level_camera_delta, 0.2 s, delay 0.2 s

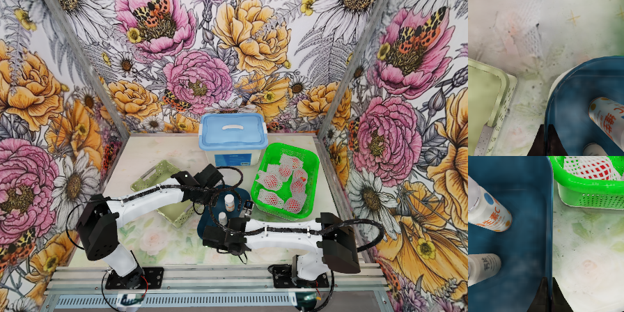R 38 764 290, 14 80 58, 96 4 -29, 3. L -91 764 409, 17 93 34, 96 -7 -28, 4. Camera 879, 0 77 64, 100 -1 0

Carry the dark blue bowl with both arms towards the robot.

R496543494498505502497 L495539499498504502496
